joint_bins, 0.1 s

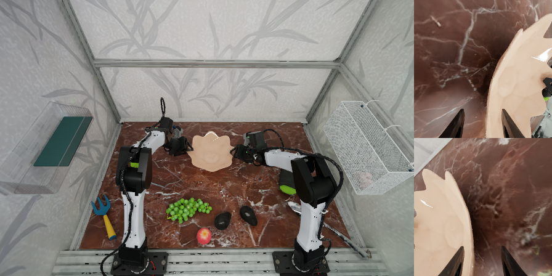R joints 18 117 72 -2 -17 35, 474 -96 49, 52 49 -70, -2 -82 -58, 45. L joints -7 128 98 -38 35 -18, 486 144 58, 22 -60 -77, 0 -79 62, 45. Camera -124 65 893, 64 -2 -77, -1 -100 1

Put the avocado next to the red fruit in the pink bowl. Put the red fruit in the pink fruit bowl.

128 128 128 128 128 128 124 128 128 129 127 128 128 126
